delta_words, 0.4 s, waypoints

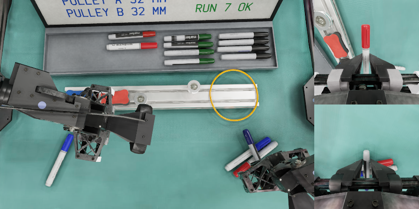R 254 658 -29, 2 100 1, -93 2 -37, 17. L -131 599 68, -2 100 1, -17 1 -99, 13. Camera 681, -1 98 20, 100 1 0

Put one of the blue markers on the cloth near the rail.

R up 6 tipaway 0 close 17 L away 1 tipaway 0 close 13
